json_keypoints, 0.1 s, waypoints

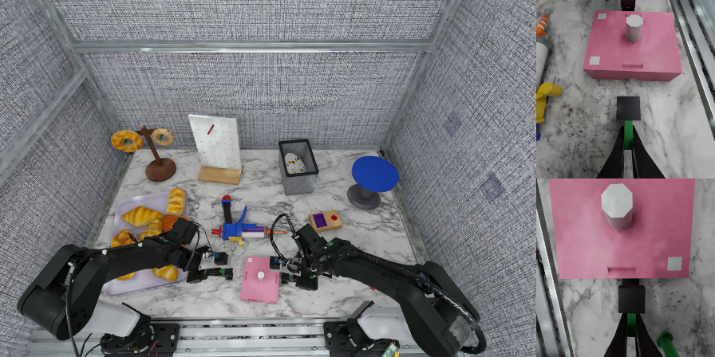R 155 -131 30, 4 36 -93, 99 -12 0, 7. L 176 108 28, -5 -65 -76, -100 7 0, 7. Camera -128 -44 878, 63 -1 -78, -1 -100 0
{"right": {"points": [150.1, -174.0, 141.4, 141.6, -129.2, 29.5, 168.8, -132.6, 29.5]}, "left": {"points": [181.8, 186.0, 118.4, 162.6, 108.6, 27.7, 189.8, 106.6, 27.7]}}

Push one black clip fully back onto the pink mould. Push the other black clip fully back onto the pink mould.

{"right": {"points": [147.3, -172.0, 145.6, 141.7, -128.1, 33.7, 161.5, -130.4, 33.5]}, "left": {"points": [181.2, 180.6, 122.4, 164.8, 102.7, 32.1, 184.7, 101.2, 31.9]}}
